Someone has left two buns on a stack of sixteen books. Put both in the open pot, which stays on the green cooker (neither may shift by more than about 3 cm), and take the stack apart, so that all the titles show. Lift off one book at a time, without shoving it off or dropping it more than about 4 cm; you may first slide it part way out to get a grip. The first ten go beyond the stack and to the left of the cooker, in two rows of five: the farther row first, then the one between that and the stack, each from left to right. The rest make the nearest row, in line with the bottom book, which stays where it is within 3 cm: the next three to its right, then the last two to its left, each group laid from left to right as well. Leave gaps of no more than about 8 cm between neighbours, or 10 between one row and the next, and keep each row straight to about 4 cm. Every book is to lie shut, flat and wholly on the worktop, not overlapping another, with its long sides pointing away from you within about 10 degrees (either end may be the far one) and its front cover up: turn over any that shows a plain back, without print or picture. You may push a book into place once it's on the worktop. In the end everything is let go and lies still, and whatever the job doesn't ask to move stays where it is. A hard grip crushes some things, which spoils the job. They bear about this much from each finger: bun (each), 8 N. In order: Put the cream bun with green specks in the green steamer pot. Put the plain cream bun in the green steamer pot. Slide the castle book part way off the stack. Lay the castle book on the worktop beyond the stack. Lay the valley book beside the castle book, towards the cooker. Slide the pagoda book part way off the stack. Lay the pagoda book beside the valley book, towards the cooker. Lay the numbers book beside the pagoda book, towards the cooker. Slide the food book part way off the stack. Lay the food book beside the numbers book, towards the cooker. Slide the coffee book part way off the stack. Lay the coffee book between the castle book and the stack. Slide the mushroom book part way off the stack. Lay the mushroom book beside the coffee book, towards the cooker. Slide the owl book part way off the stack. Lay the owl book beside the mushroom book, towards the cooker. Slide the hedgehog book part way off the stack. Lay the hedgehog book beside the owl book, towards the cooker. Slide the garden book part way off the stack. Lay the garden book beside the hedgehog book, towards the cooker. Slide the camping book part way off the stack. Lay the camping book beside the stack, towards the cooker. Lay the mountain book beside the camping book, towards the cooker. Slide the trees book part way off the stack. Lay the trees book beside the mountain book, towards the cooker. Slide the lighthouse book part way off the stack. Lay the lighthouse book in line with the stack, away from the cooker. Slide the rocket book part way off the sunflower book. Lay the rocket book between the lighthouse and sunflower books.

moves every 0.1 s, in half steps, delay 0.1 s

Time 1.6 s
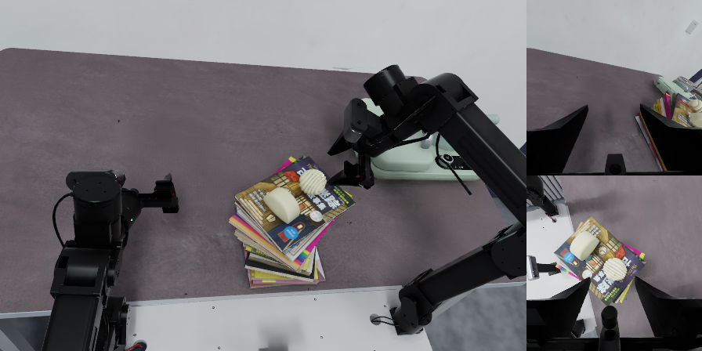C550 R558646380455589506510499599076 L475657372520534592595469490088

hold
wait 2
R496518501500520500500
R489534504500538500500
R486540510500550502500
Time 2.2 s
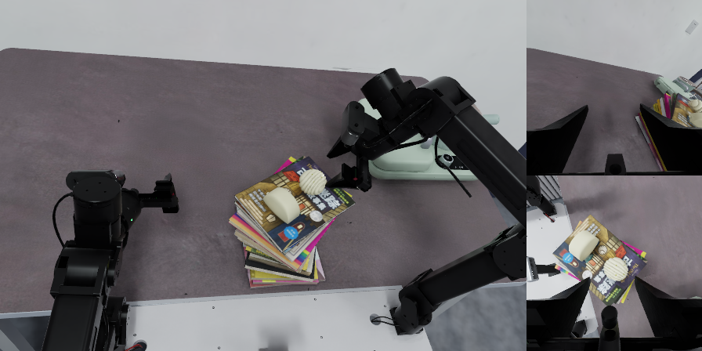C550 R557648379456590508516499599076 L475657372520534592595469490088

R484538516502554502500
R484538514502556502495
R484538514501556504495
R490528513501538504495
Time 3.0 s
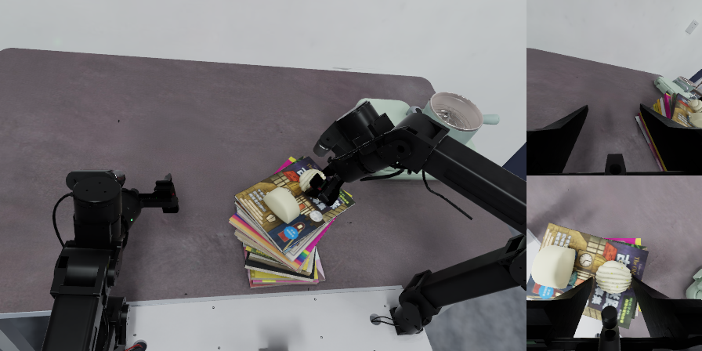C550 R553660381463590525555499584066 L475657372520534592595469490088

R499500504502502502495
R499500504502502500495
R499500504502502500495
R499500504502502500495
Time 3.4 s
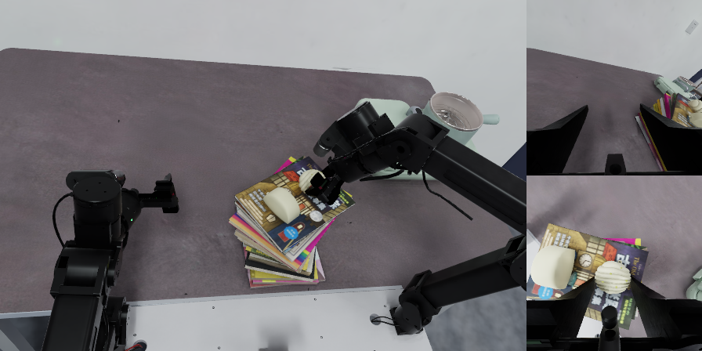C550 R553660381463590525555499584059 L475657372520534592595469490088

R500502502502502500495
R500502500500502500495
R500502500500500500495
R500502500500500500495
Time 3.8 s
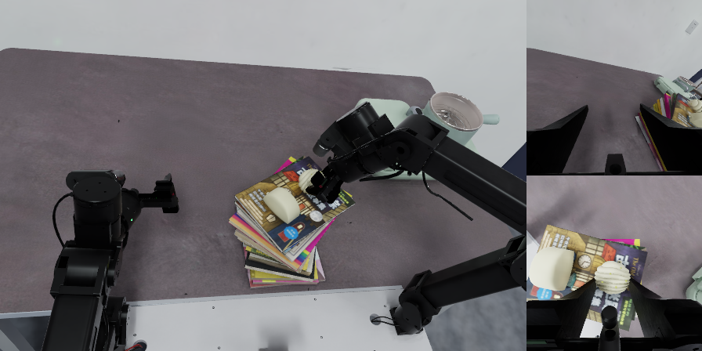C550 R553660382463589526555499583053 L475657372520534592595469490088

R500502500500500500495
R500500500500500500495
R500500500500500500495
R500488500500500500509
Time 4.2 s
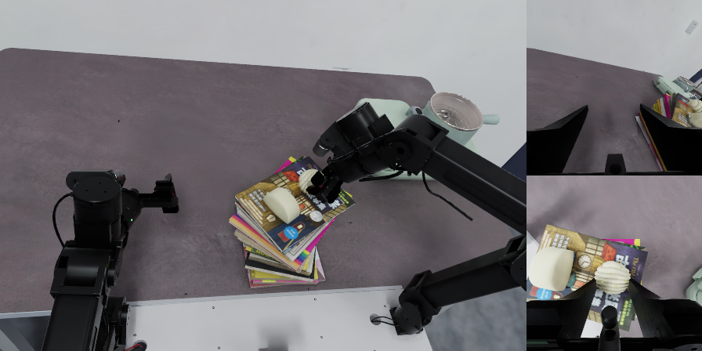C550 R553660382463589526556499583051 L475657372520534592595469490088

R500476500
R500450500
R502434498
R544460533501518496500
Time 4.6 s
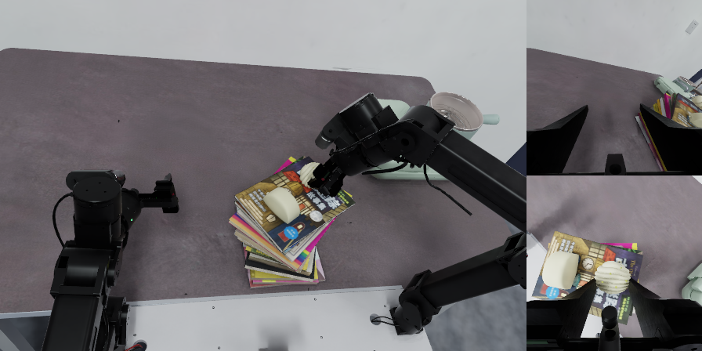C550 R553654382462589527556499583051 L475657372520534592595469490088

R585496567501534492500
R608512587502544488500
R606510587504542488500
R604510586505540491500
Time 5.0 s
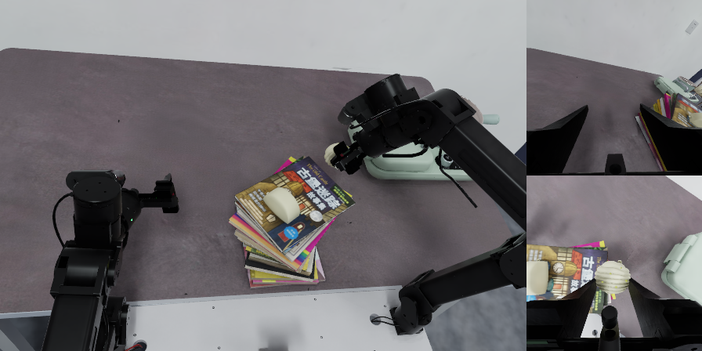C550 R568651395473590535573495568051 L475657372520534592595469490088

R606508589507542493500
R606506591509540495500
R604504590509540497500
R604502588510538498500
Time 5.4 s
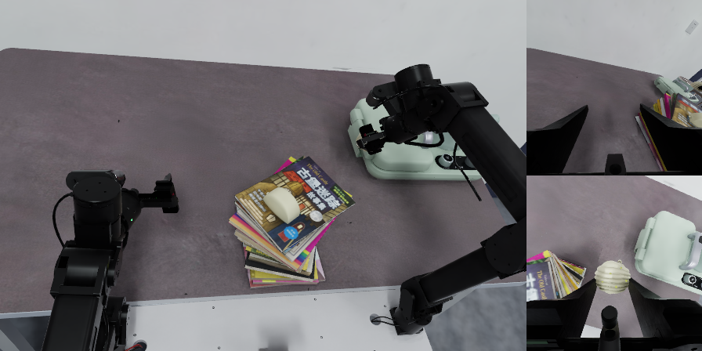C550 R586654410487590542588491547051 L475657372520534592595469490088

R606504587510538498500
R611504585512536500500
R611504585514536502500
R609502585516534502500
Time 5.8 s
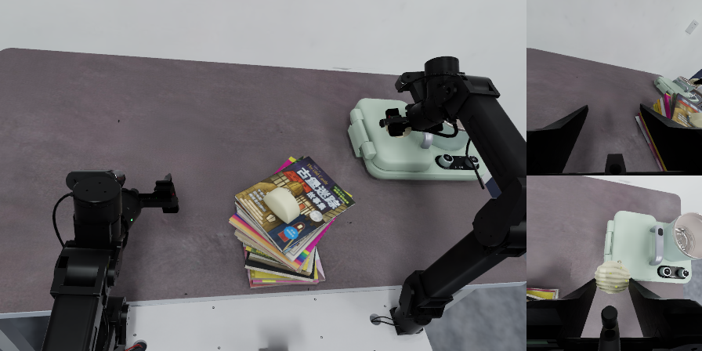C550 R610656429502587549597487519051 L475657372520534592595469490088

R609504585516534502500
R611504585518532505500
R613504584519532505500
R613504584523530506500
